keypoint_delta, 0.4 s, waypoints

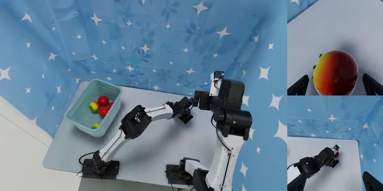R 286 553 385, 8 64 76, 99 -1 -10, 94. L 293 933 510, 49 79 37, 61 -1 -79, 92. Camera 971, 2 82 57, 100 -3 0

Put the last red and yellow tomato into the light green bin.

R500500500495500500504500499 L509517510510493500505494507
